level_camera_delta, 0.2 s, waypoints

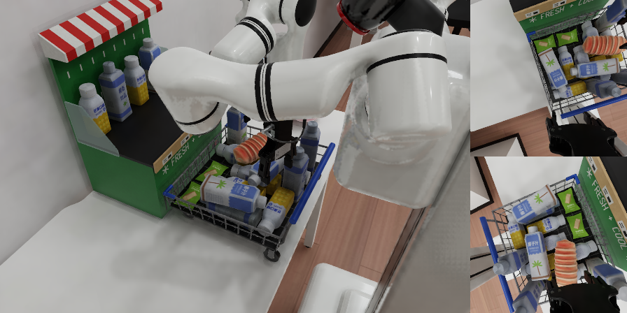R 58 577 813, 11 99 -10, -70 15 70, 62. L 87 520 565, 2 100 -2, 72 0 69, 62. Camera 783, 0 65 76, 100 0 0

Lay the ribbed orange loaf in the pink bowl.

R498528500495503495500 L500500500500500500500
